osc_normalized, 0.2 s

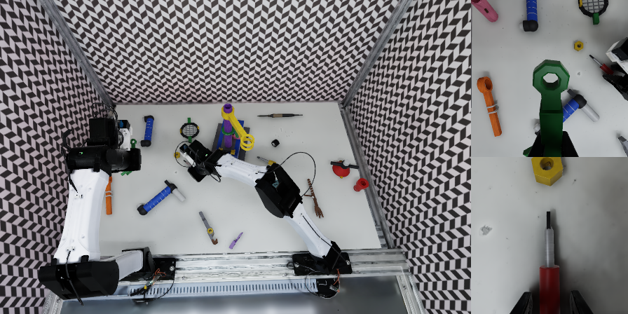R 373 149 14, 32 37 -87, 74 -67 -2, 35. L 296 320 246, 46 0 -89, 0 -100 0, 14. Camera -92 19 943, 49 -3 -87, -3 -100 2

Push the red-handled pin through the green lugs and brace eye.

[-0.002, -0.001, 0.000, -0.004, -0.001, 0.000, 0.25, 0.000, 0.000, 0.000, 0.000, 0.000, 0.000, 1.00]
